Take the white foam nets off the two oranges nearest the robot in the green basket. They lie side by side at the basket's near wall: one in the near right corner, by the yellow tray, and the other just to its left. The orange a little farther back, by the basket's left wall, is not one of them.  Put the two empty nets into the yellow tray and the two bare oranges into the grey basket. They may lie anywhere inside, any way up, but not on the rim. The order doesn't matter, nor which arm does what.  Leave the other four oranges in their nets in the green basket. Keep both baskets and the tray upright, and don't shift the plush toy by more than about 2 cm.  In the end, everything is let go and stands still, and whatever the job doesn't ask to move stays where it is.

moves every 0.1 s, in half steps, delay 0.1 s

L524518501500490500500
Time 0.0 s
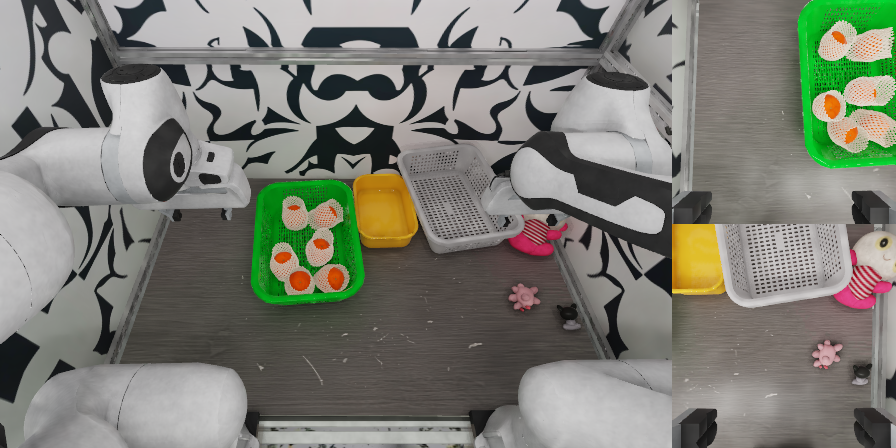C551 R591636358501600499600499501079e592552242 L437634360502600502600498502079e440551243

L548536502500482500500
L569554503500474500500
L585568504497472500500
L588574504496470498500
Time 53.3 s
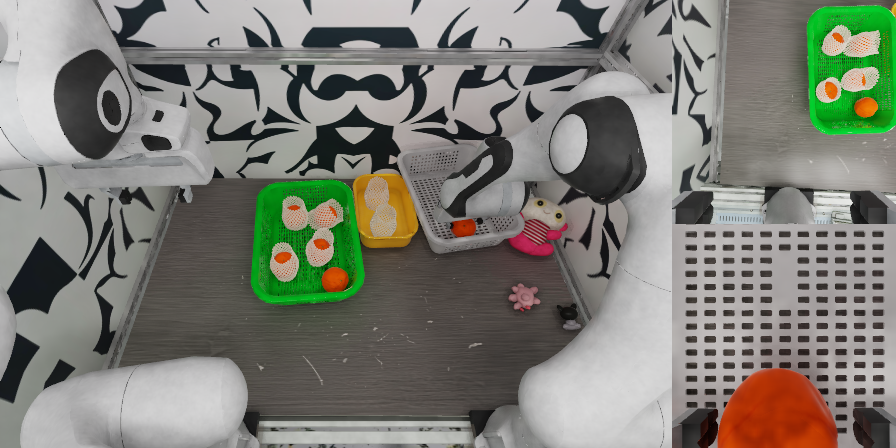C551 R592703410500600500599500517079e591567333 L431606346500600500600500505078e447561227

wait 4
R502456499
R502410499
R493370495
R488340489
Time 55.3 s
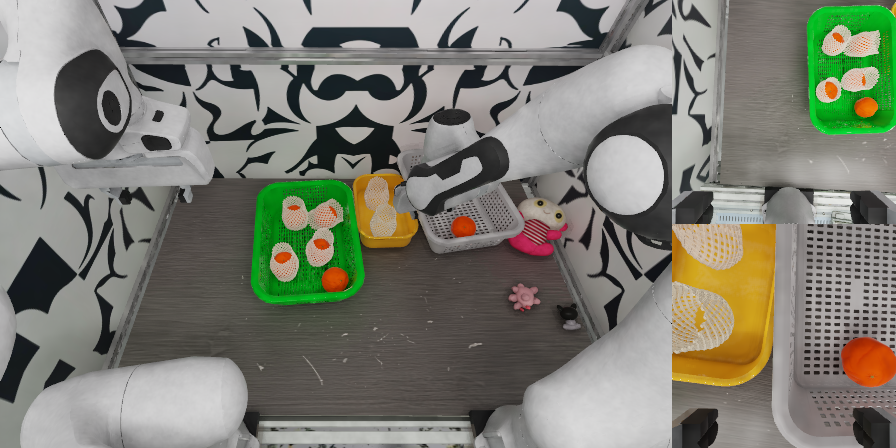C551 R560677398509600501598491519079e583552311 L431606346500600500600500505078e447561227

R426488439503500485500
R427486441503500485500
R427486441505500483500
R426486444506502485500
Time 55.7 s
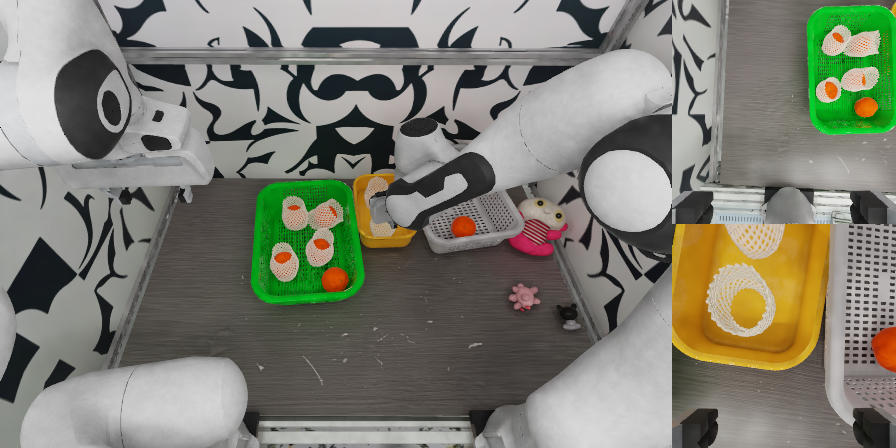C551 R546677391513599502597487520079e579552309 L431606346500600500600500505078e447561227

R428486445507502484500
R427486448507500484500
R426486452507500484500
R424486456507500484500
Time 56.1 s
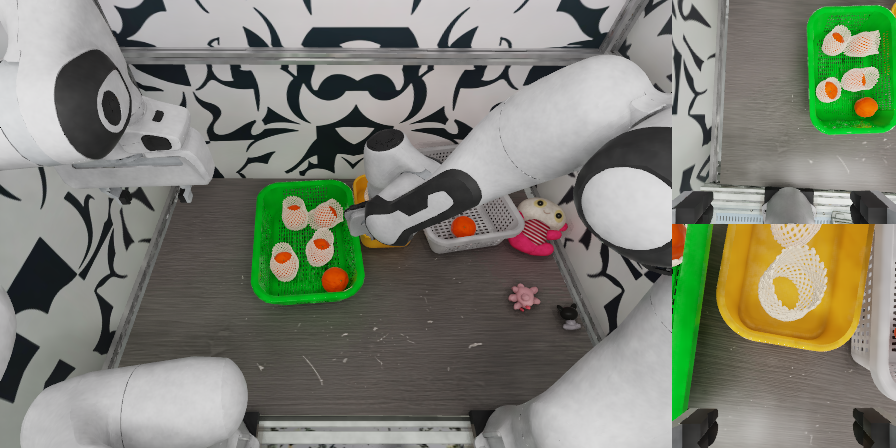C551 R533677383518598503596482521079e576552307 L431606346500600500600500505078e447561227

R425488460507502484500
R423490462507502484500
R421496466507502484500
R420500467506500482500
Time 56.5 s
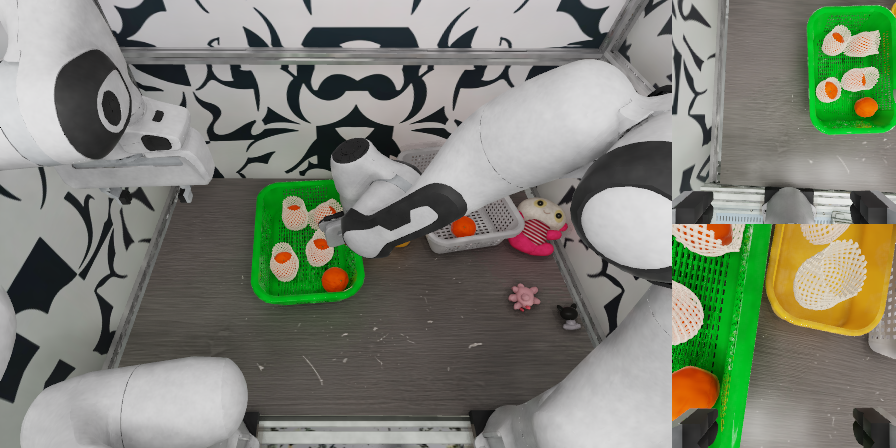C551 R521675376522597504595477521079e572552305 L431606346500600500600500505078e447561227

R417504470506500482500
R415506471507502484500
R419506473507502484500
R443506484507502487500
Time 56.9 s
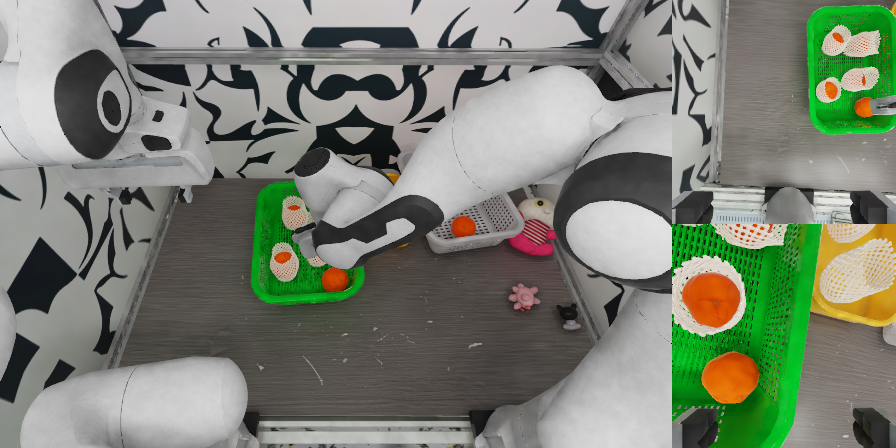C551 R508675369527596504594473522079e567554306 L431606346500600500600500505078e447561227

R457520491507502489500
R470532498508502491500
R476538499508502491500
R479538499508502491500
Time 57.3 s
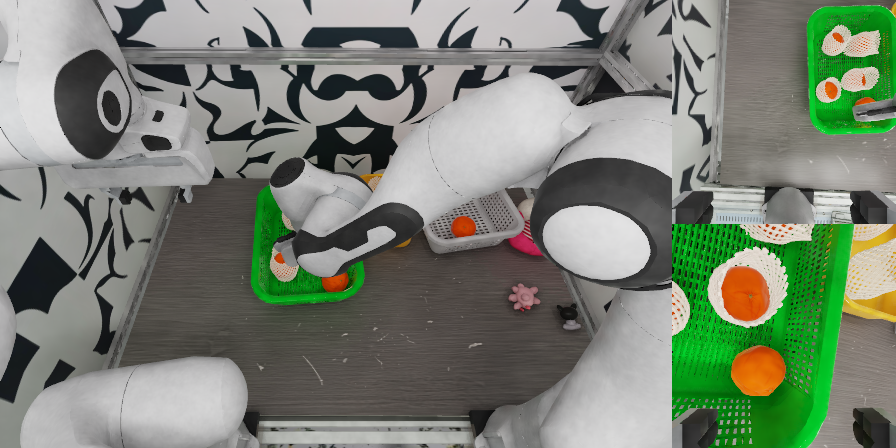C551 R500677366529595504593470522079e563556308 L431606346500600500600500505078e447561227

R479532499508502491500
R480526501509502492500
R485516504509502492500
R492514506509500492500
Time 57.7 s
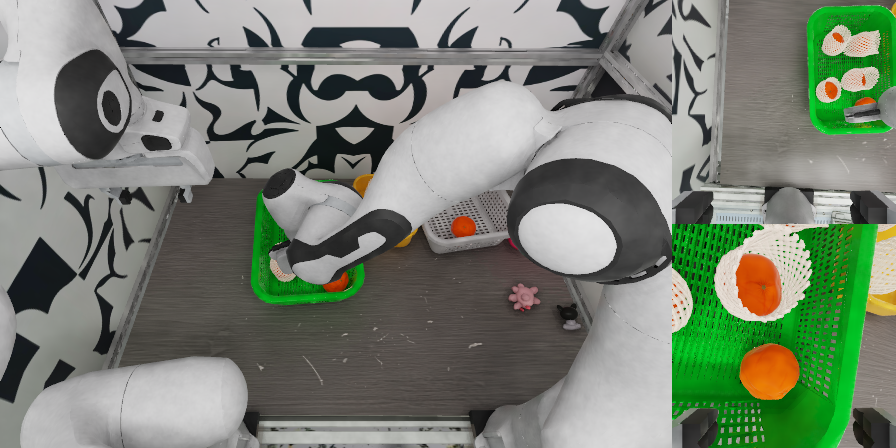C551 R498682365531595504592469522079e560559311 L431606346500600500600500505078e447561227

R496514508511500494500
R499518508511502494500
R498520507509502495500
R498518507509502495500
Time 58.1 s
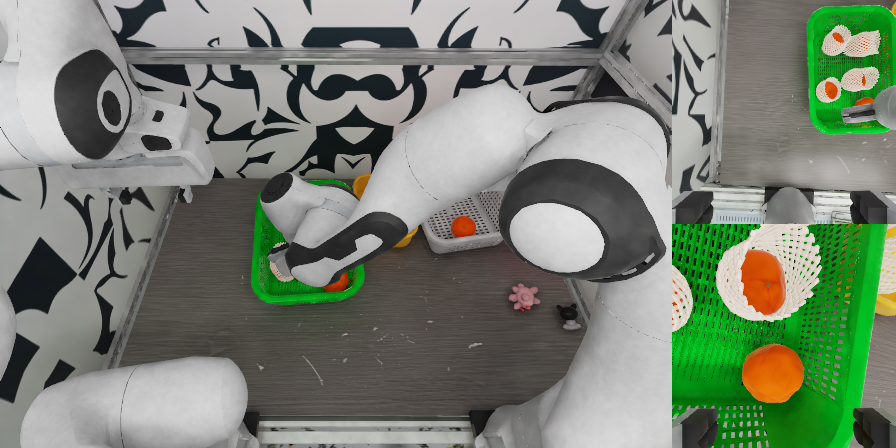C551 R497684364532595504592468523079e559560312 L431606346500600500600500505078e447561227

R496512508510500497500
R495508509510500497500
R495504509510500497500
R496504508510502497500
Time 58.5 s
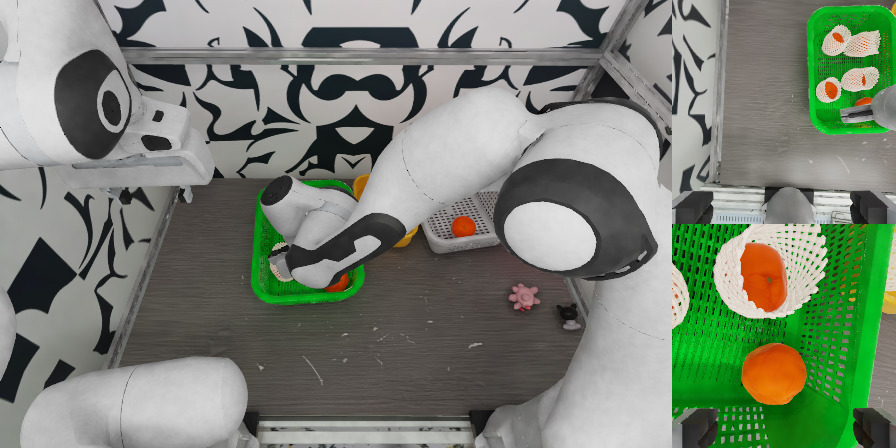C551 R497686364532595503592468523079e558561313 L431606346500600500600500505078e447561227

R496504508510502497500
R498504507509500498500
R499504506506500498500
R501502504
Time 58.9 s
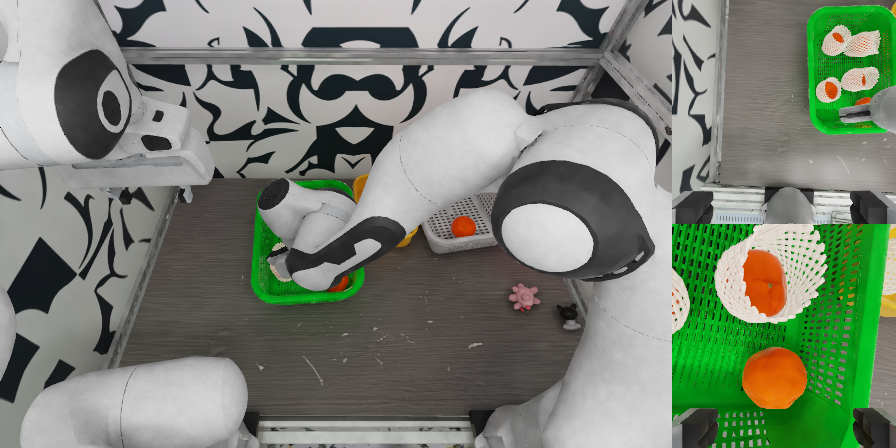C551 R497686365533594507592466521079e558561313 L431606346500600500600500505078e447561227

R501500504
hold
hold
hold
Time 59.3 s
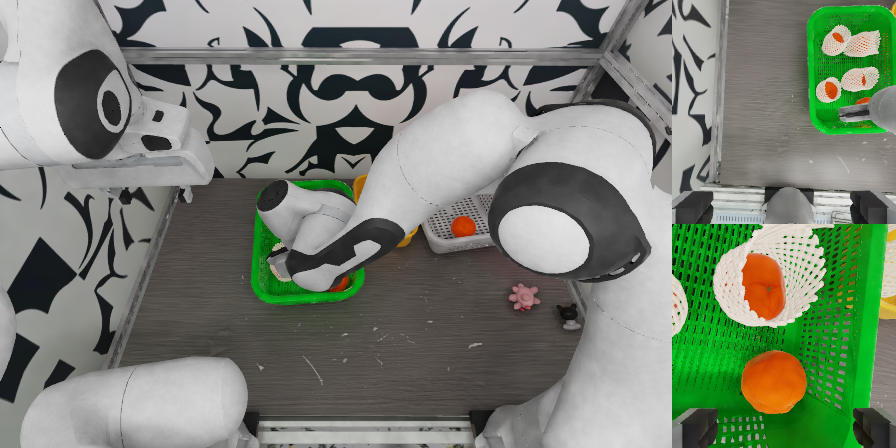C551 R497686366534594508591465521079e557561313 L431606346500600500600500505078e447561227

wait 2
R503520503502500490500
R503538507503500482500
R503554507504500476500
R502562509503502475500
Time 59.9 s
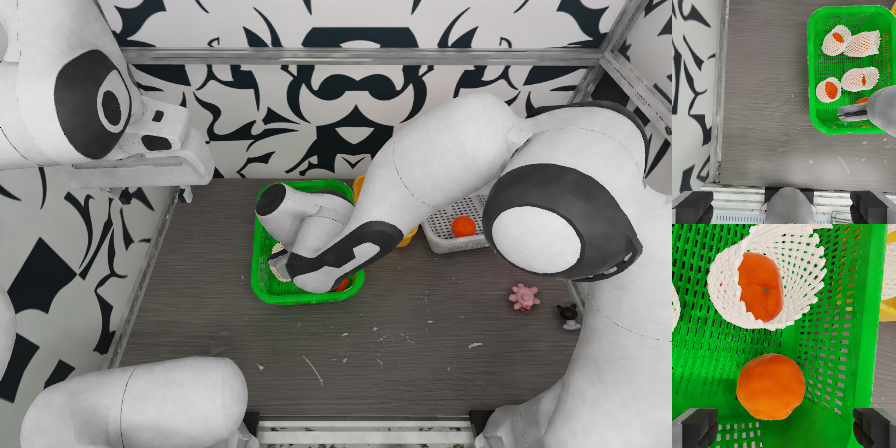C551 R498689366537592510590461521079e555563314 L431606346500600500600500505078e447561227

R498556507502502480500
R498548507501502489500
R499538506499502493500
R501528504
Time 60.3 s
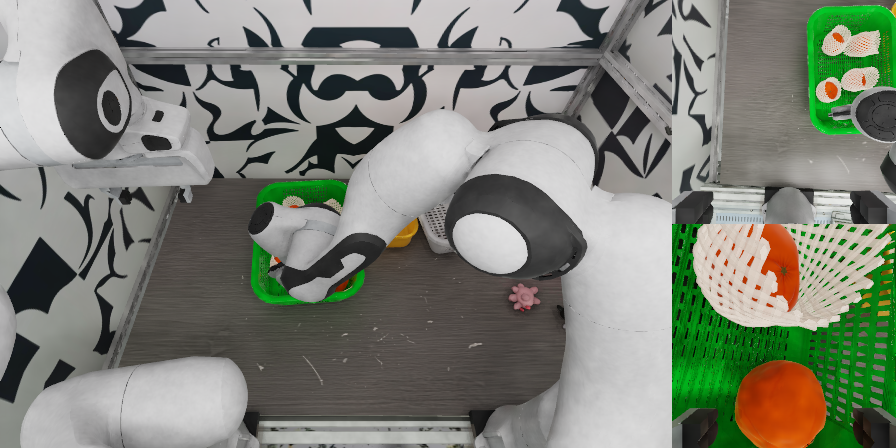C551 R497698367545589511587454520079e549569317 L431606346500600500600500505078e447561227

R501520504
R501516502
R502514499
R500512497
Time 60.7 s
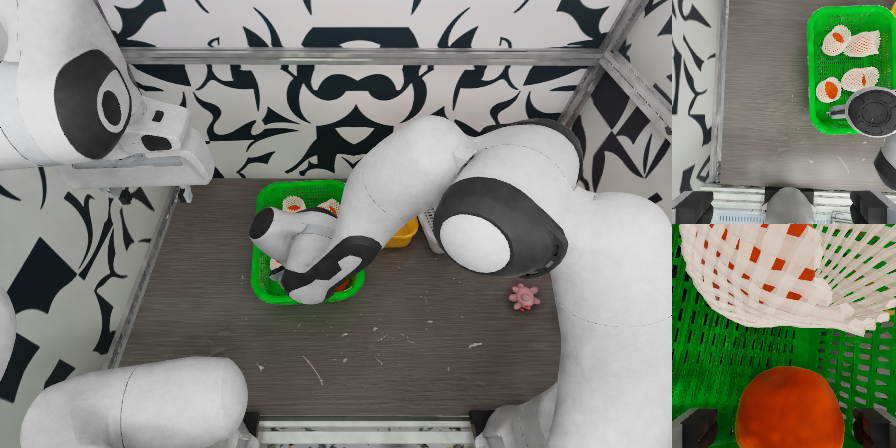C551 R498702367546588510586453520079e548572319 L431606346500600500600500505078e447561227

R502512496
R502514496
R505512496
R503508497
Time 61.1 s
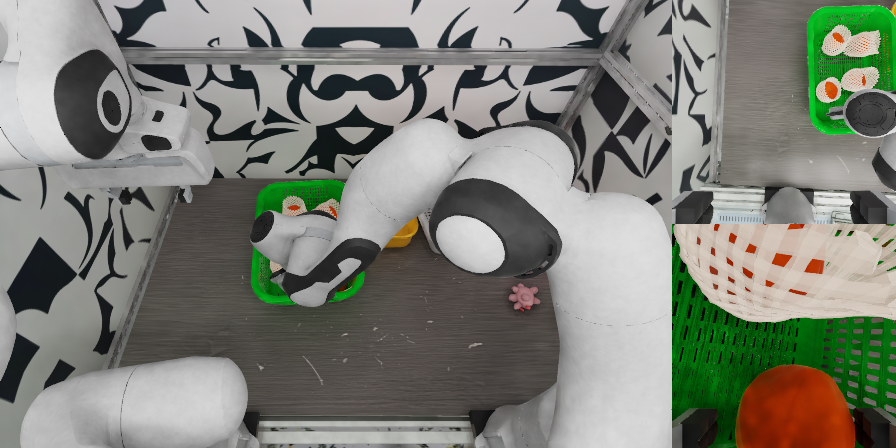C551 R498704366547588510586452520079e547573320 L431606346500600500600500505078e447561227

R503504497
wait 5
R503498497
R503498497
R503498497
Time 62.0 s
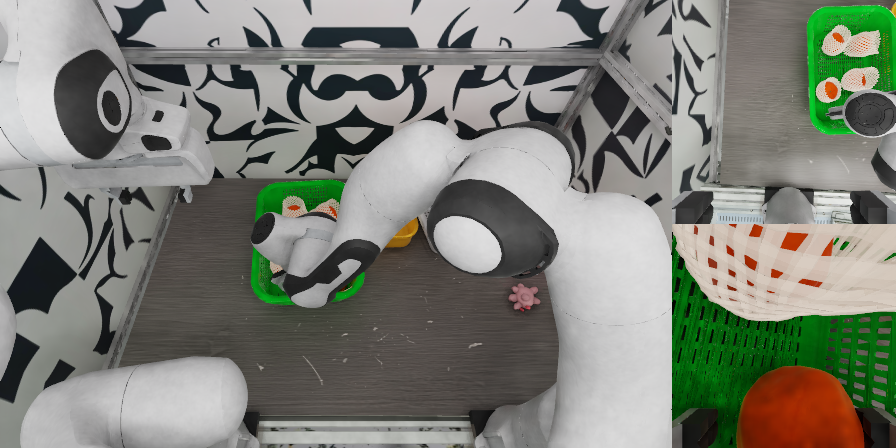C551 R498705366546588510586452519079e547573320 L431606346500600500600500505078e447561227

R503498497
R502498496
R503498497
hold
hold
hold
hold
R500496500
R500496500
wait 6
R500500500500500500467
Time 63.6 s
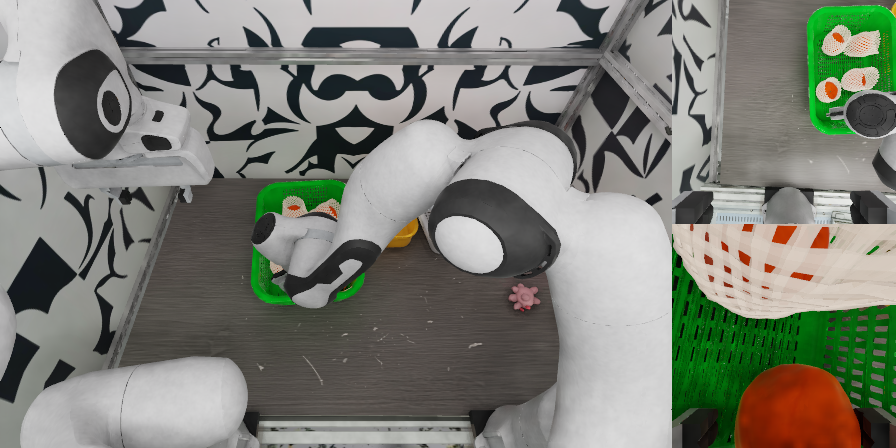C551 R499704366546588510586453519079e547573320 L431606346500600500600500505078e447561227

R500500500500500500467
R499500498500500500484
R499500498500500500486
R499500498500500500486
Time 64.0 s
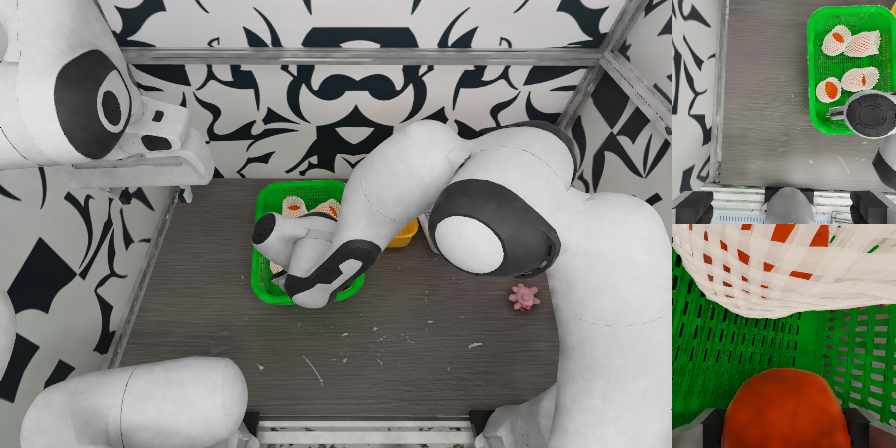C551 R499704366546588510586452519060e547573319 L431606346500600500600500505078e447561227

R500500500500500500486
R504484499
R509468498
R512452496
R516442495
R515416493496500514490
R512394493490500526490
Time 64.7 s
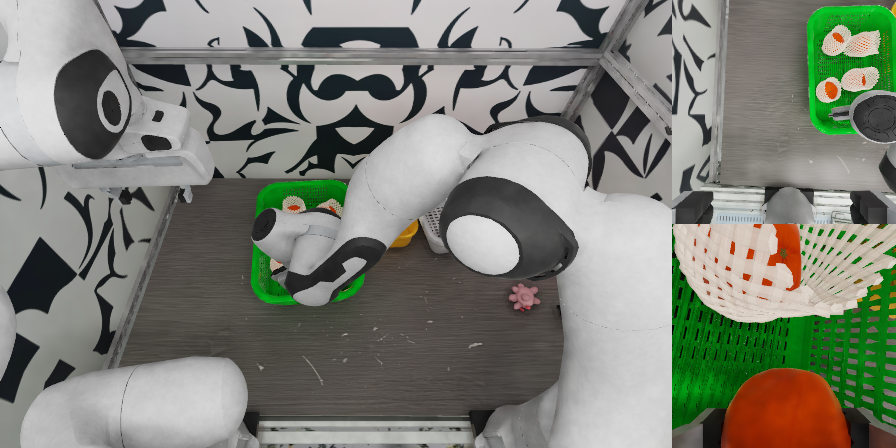C551 R499699366545588512586453519060e550569317 L431606346500600500600500505078e447561227

R509372492484500541490
R511358494483498549490
R533372506486498547490
R555392520489498540490
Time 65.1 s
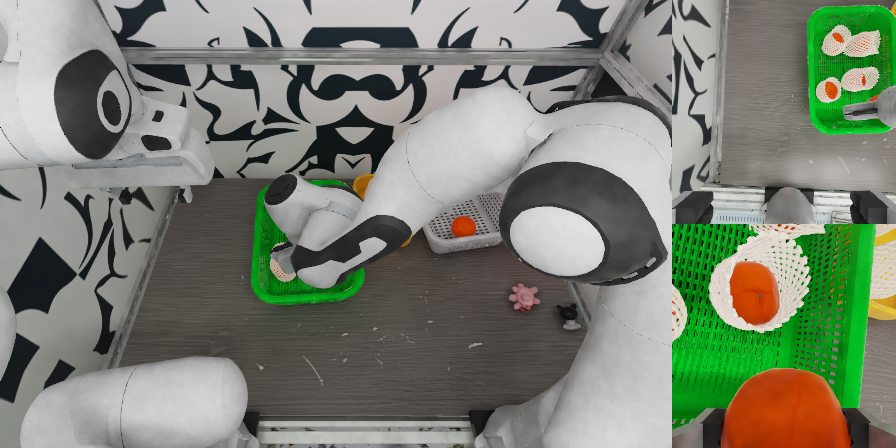C551 R498681367528596507594472520060e560558310 L431606346500600500600500505078e447561227

R573438531491498528490
R581474540493500516490
R578498543493500511490
R574508548493500508490
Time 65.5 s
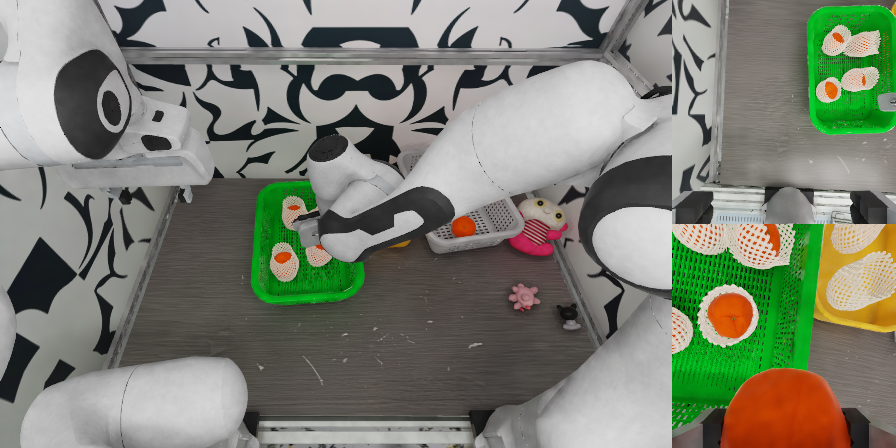C551 R509670372515599505597485520060e572551303 L431606346500600500600500505078e447561227

R573508552493498508490
R574504554493498508490
R572500555495498509490
R575498555496500508490
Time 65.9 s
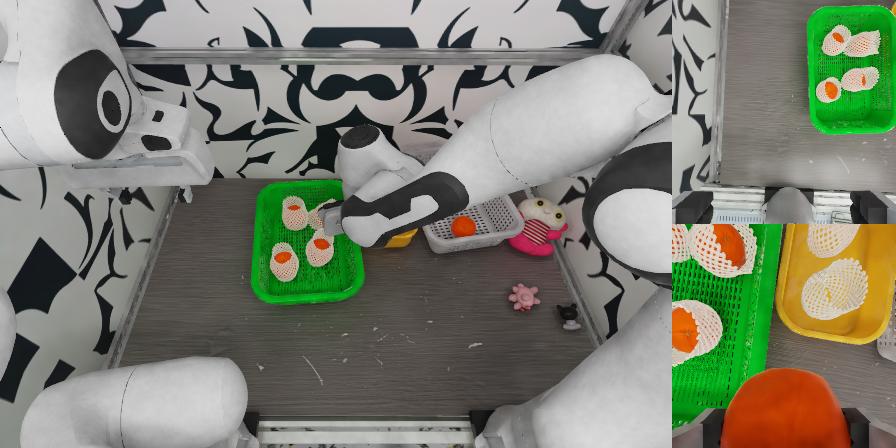C551 R521671380513599503597487520060e575551304 L431606346500600500600500505078e447561227

R574498554496500508490
R574498554496500508490
R574500554496498508490
R572500555496498508490
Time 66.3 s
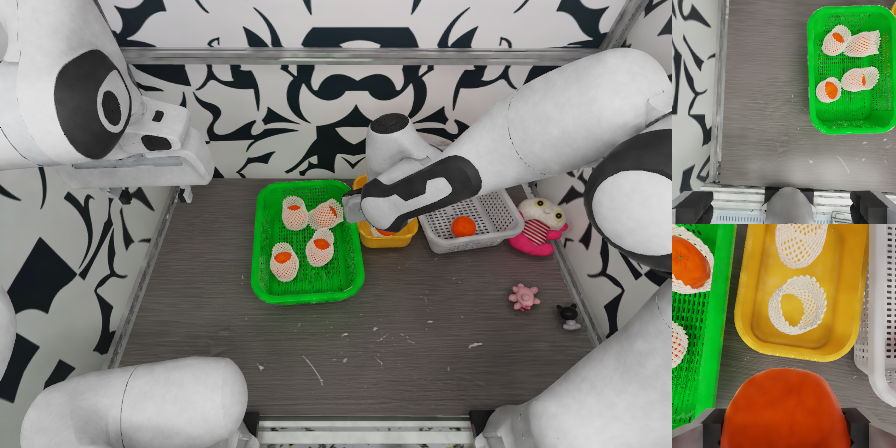C551 R533671389511599503598489519060e578551306 L431606346500600500600500505078e447561227

R574502556496498508490
R572502560496500508490
R571502563496500508490
R569504567496498508490
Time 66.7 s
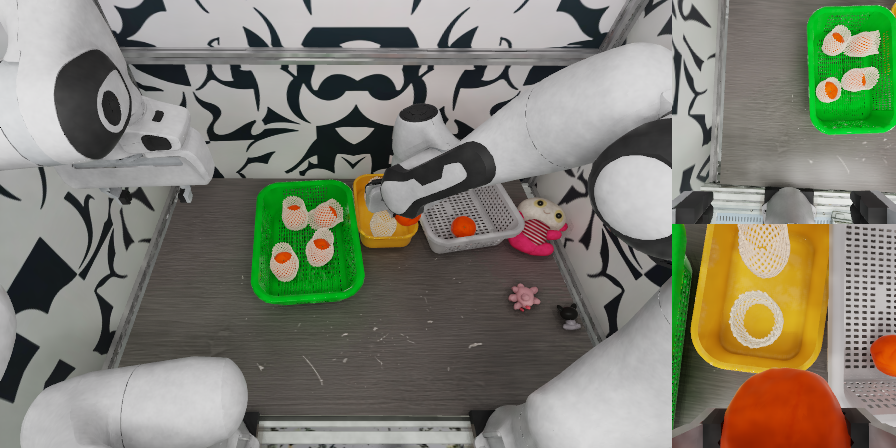C551 R546671396509600503598491518060e581551307 L431606346500600500600500505078e447561227

R568506571496498508490
R566510575496498508490
R565514578495500509490
R567516580495500509490
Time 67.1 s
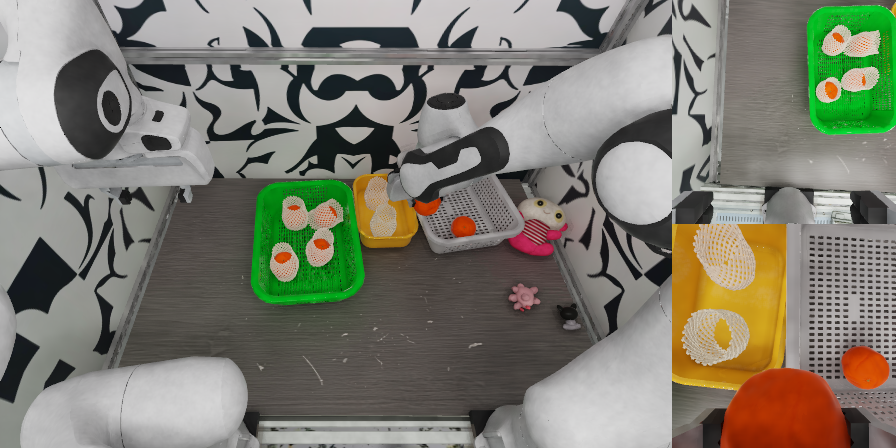C551 R558670403507600503598492518060e583551309 L431606346500600500600500505078e447561227

R568516581493498508490
R570516580495498507490
R570514580493498508490
R568514579493498508490
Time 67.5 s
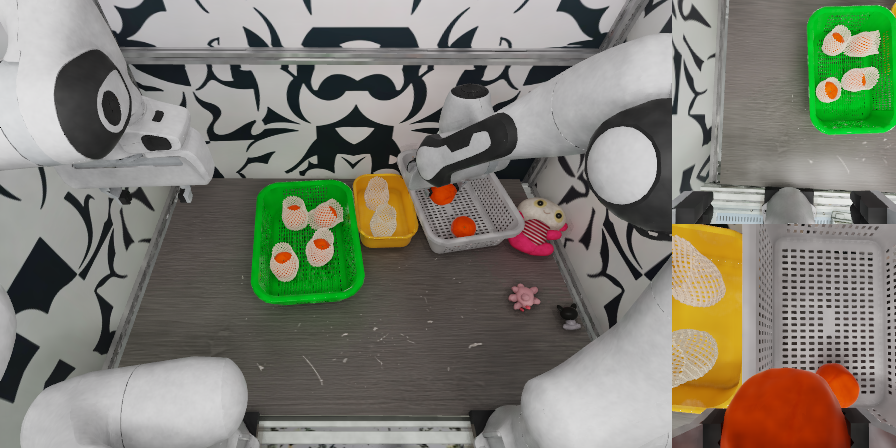C551 R570670412505600503598494517060e586554314 L431606346500600500600500505078e447561227

R569520576492498509490
R569528576492500509490
R567534574492500509490
R551560564493498508490
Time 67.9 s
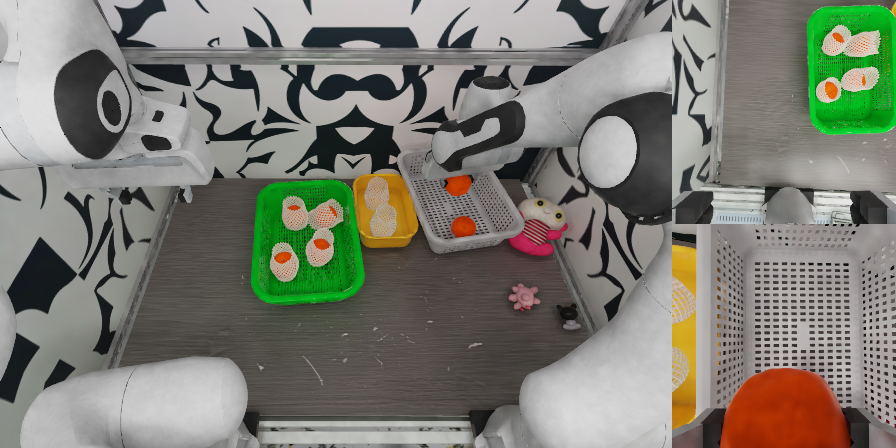C551 R581671420504600503599496516060e589557320 L431606346500600500600500505078e447561227

R538582554493498508490
R524596545493498508490
R510606538495498507490
R504602533498496507490
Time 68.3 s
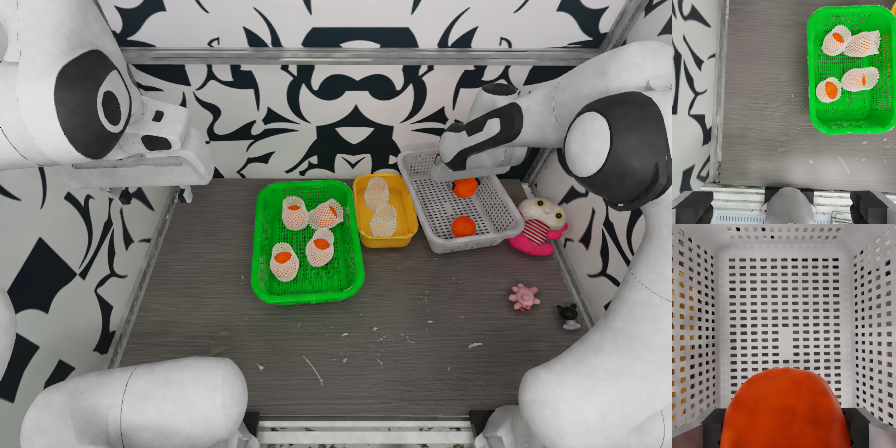C551 R588680425503600501599497515060e590562327 L431606346500600500600500505078e447561227

R500592528499496506490
R500578526499496506490
R502556524
R502546524
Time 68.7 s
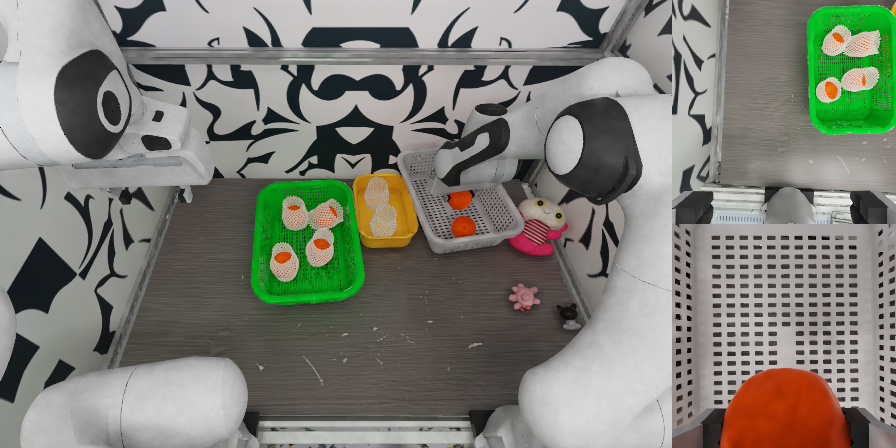C551 R588693425502600500599498516060e591568334 L431606346500600500600500505078e447561227

R502540524
R502538524
R503538523
R503538523
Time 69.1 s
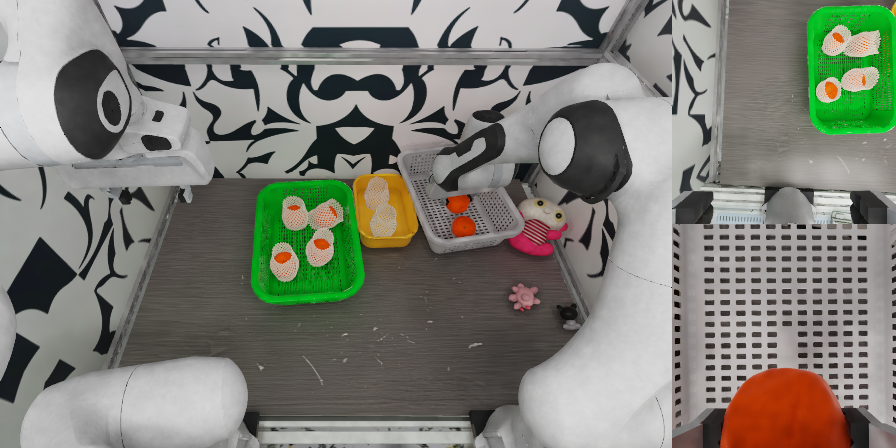C551 R588697426502600500599498516060e591570336 L431606346500600500600500505078e447561227

R503534523
R503534523
R502534522
R502530522
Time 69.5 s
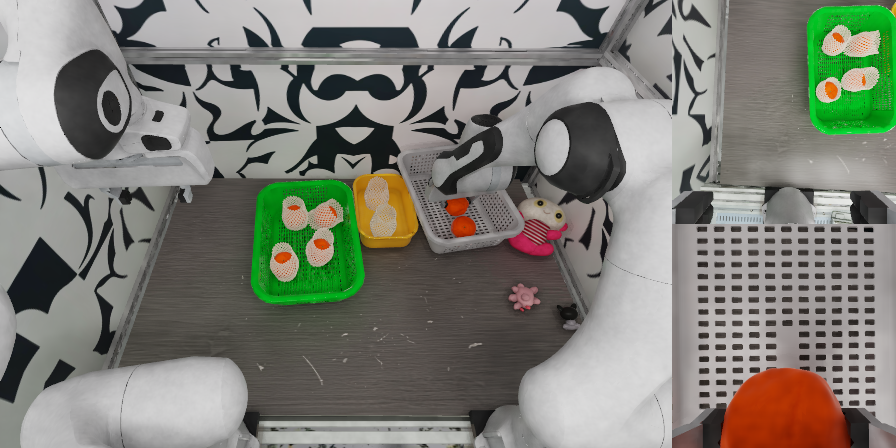C551 R588699426502600500599498516060e590572338 L431606346500600500600500505078e447561227

R502526522
R502522522
R502518522
R502516522
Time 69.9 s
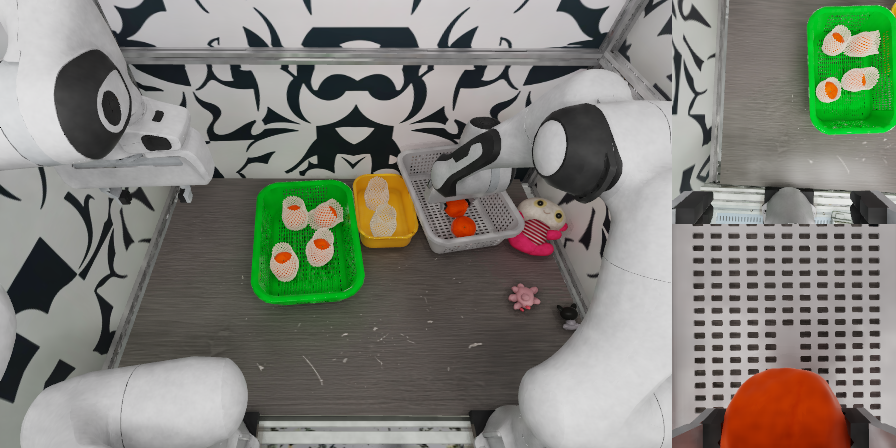C551 R588701426502600500599498516060e591573339 L431606346500600500600500505078e447561227

R502516519
R503512513
R501508507498500501519
R498502501498502501519
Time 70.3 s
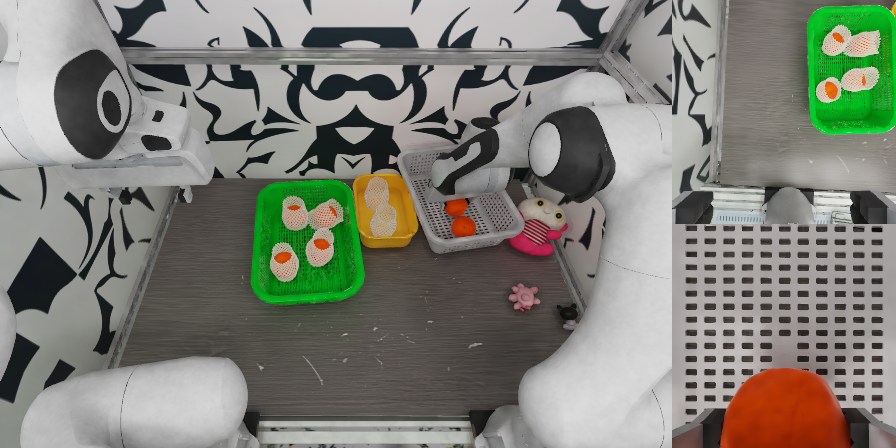C551 R589703429501600500598499517061e591575340 L431606346500600500600500505078e447561227

R495496497498502501516
R495494494
R495494494
R498494494
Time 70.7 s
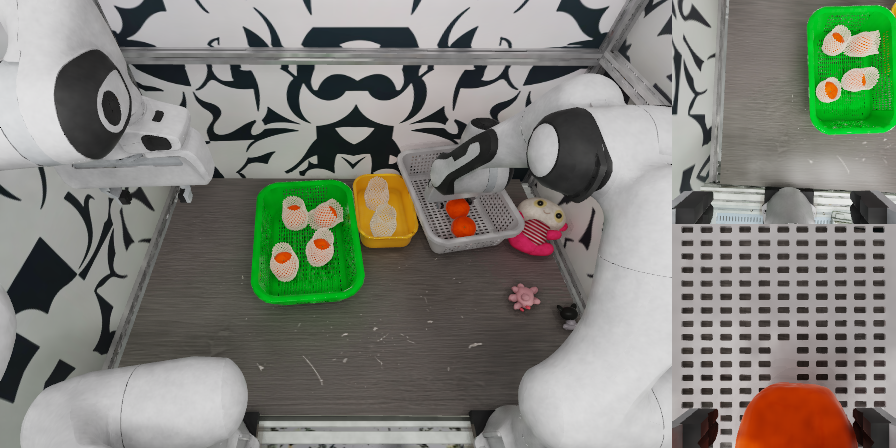C551 R589704429501600500599499517078e591576341 L431606346500600500600500505078e447561227

R498494494
R499494496
R500494497
R500494497
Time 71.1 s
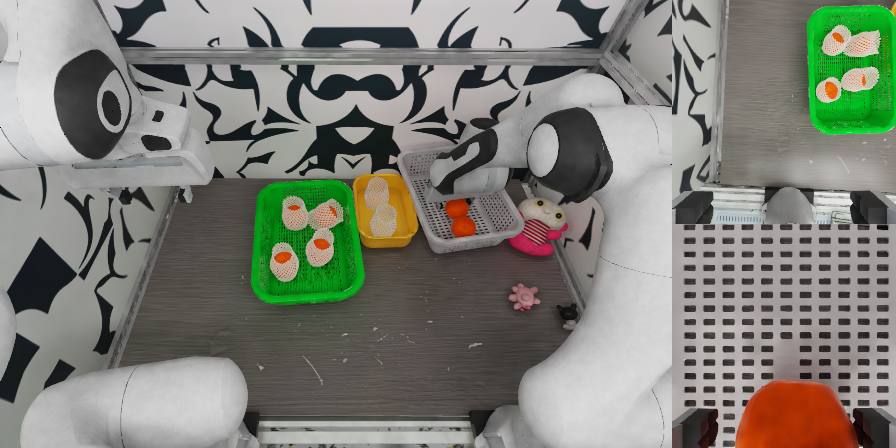C551 R588704429500600500599500517078e591576341 L431606346500600500600500505078e447561227

R500494497
R500496497
R500498497
R499500496
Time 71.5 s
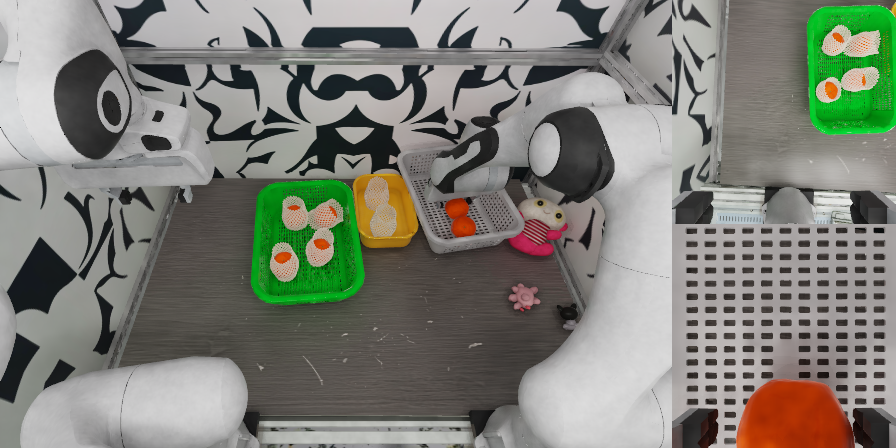C551 R588703429500600500599500517078e591576341 L431606346500600500600500505078e447561227

R499502496
R499502496
R501502494
R502502496
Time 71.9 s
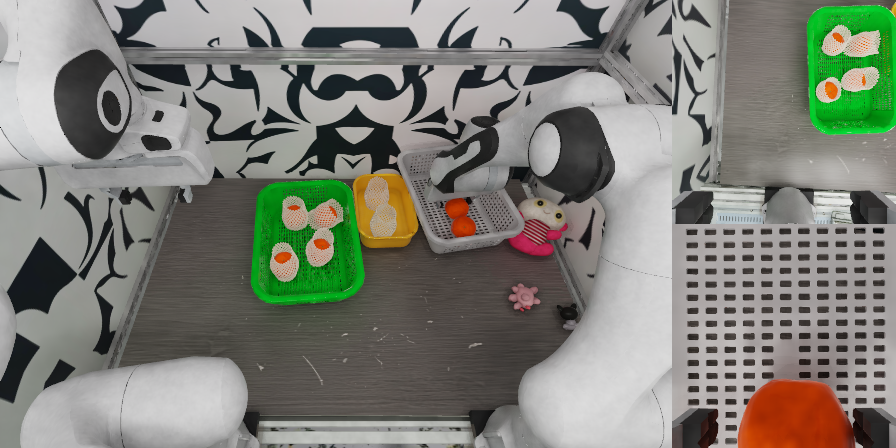C551 R588703429500600500599500516078e591575341 L431606346500600500600500505078e447561227

R502502496
hold
hold
hold
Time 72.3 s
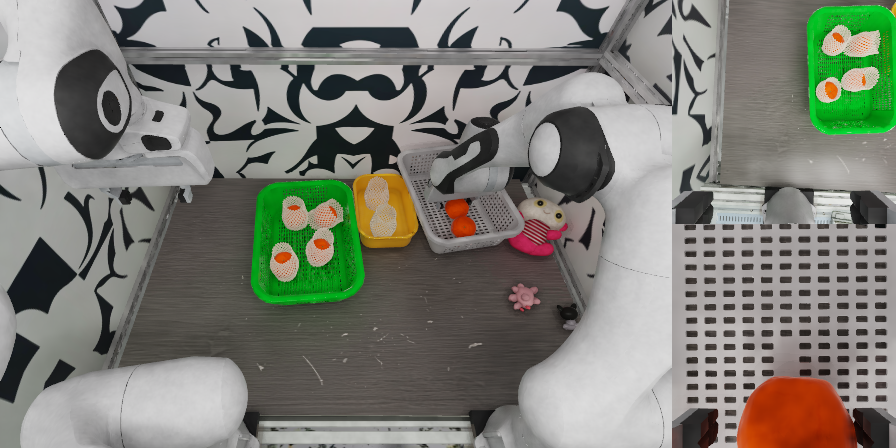C551 R588703428500600499599500516078e591575340 L431606346500600500600500505078e447561227

hold
R500454500
R500410500
R500370500
R499346496
R499342493
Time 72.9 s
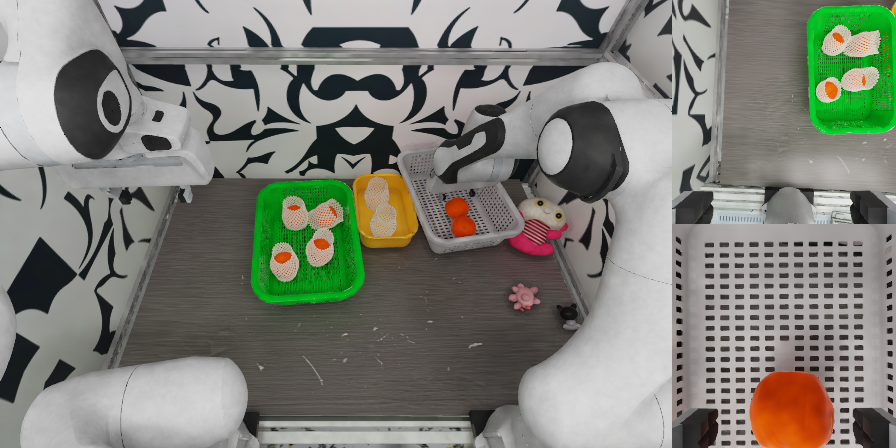C551 R588692430500600500599499516078e591570336 L431606346500600500600500505078e447561227

R498346488
R498384488
R498418491
R499462493
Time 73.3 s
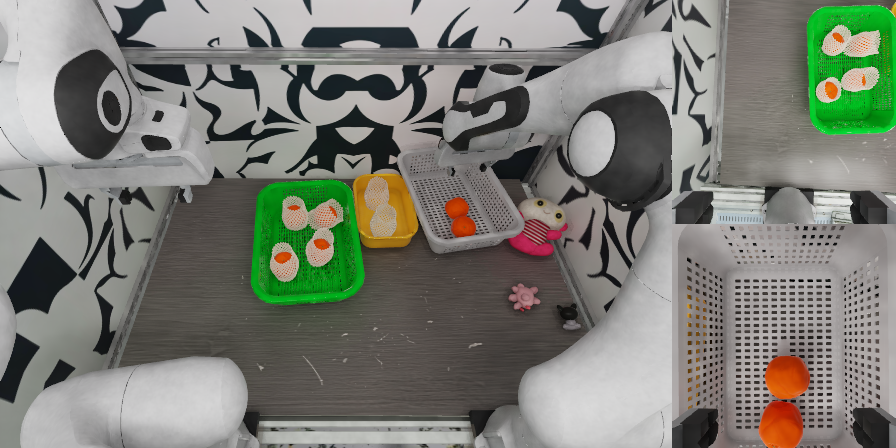C551 R589669429501600501599499516078e591560325 L431606346500600500600500505078e447561227

R499492496
R499508498
R497510500
R498508501
